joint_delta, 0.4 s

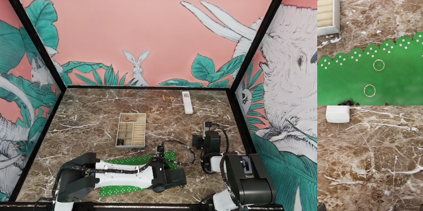R joints 3 86 19 34 8 0, 356 -312 57, 83 -10 -55, -7 -99 8, 91. L joints -83 116 82 -50 -40 -72, 182 -61 78, 63 5 -77, -5 -99 -10, 24. Camera -111 -60 884, 63 -1 -78, 1 -100 2

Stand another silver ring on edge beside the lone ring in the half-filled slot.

L349534446619283335499
